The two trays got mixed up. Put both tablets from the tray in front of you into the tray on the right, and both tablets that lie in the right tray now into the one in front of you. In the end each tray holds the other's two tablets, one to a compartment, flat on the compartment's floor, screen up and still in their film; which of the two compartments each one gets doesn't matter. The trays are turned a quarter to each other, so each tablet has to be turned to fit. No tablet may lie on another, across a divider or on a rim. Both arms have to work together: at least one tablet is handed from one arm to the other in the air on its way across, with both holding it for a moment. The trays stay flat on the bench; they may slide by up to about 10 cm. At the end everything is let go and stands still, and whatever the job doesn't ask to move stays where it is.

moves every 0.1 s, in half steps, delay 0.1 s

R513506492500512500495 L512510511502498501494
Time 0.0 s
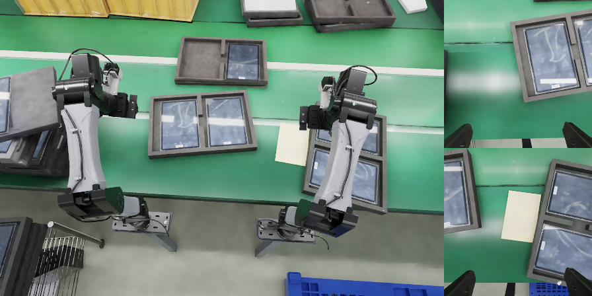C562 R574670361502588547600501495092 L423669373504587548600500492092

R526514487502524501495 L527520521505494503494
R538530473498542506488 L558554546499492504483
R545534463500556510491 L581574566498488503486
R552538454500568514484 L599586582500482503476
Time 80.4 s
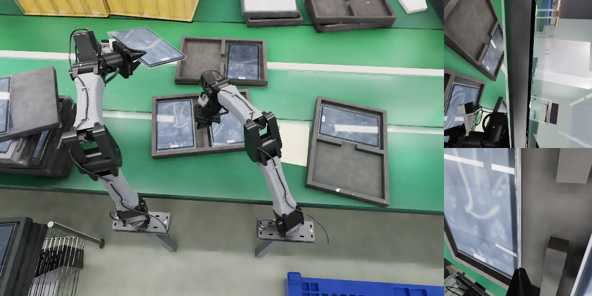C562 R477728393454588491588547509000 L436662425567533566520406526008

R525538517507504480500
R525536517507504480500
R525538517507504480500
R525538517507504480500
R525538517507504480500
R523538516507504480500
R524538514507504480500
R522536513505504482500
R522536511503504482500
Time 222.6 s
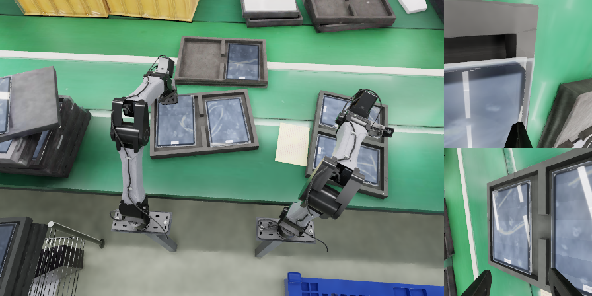C562 R624699377556571543477563425059 L447732436502589545490455589000

L487572435463498504500
L489572436463498504500
L489572436463498504500
L489572436463498504500
L489572436463498504500
L489572436463498504500
L488572438463498504500
L488572438463498504500
L488572438463498504500
L488572438463498504500
L500500500500500500500
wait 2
L500504497
L498480523511498498500
L497456549522498496500
L496458558528498495500
L493460566533496494500
L489468571538496495500
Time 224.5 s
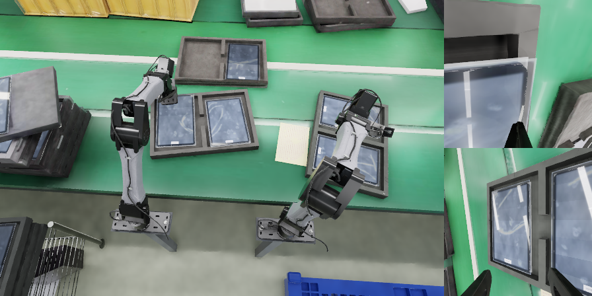C562 R624699377556571543477563425059 L447732436502590545490456589000

L489474578542496495500
L491480572539496496500
L494488564534496497500
L494492561531496497500
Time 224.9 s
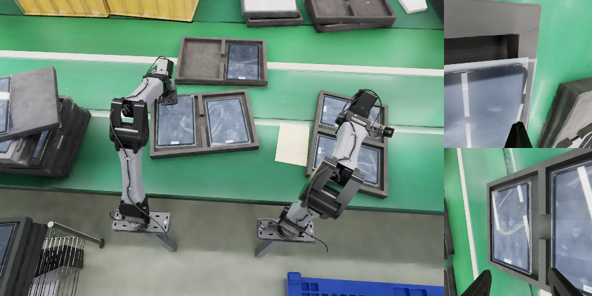C562 R624699377556571543477563425059 L447732436503589546489454588000

L493496559528496498500
L493502556528496498500
L492506550526496498500
L491510548523496499500
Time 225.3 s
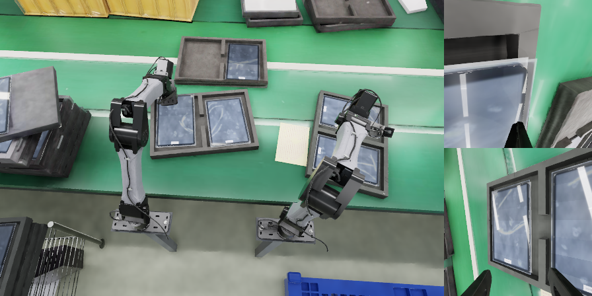C562 R624699377556571543477563425059 L447732436504588548489453588000

L491516545520496499500
L490518542518496498500
L491522540517496500500
L490522542517496500500
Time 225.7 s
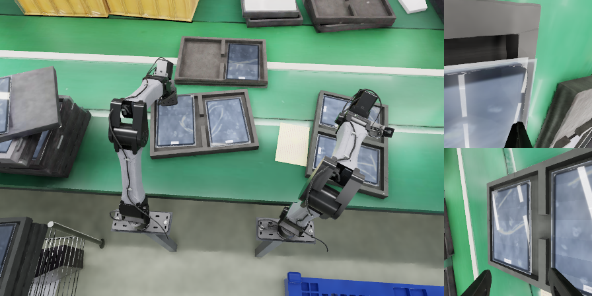C562 R624699377556571543477563425059 L447732436504587549489452587000

L490522542517496500500
L491522540516496499500
L491522540516496499500
L491522540516496499500
L488522541517496500500
L488522541517496500500
L488522541517496500500
L488522541514496500500
